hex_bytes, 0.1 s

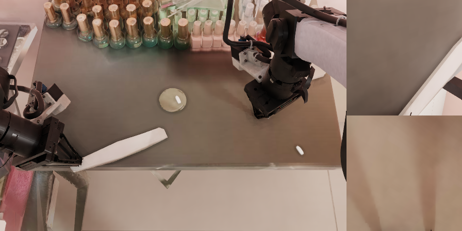R 190 689 387, -2 100 5, 82 -1 57, 32. L -163 688 278, 67 74 -6, 74 -67 -1, 2. Camera 703, 2 88 47, 100 -2 0

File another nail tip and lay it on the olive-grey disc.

7FE7FC7FB800800800FFF800800800800800800F83
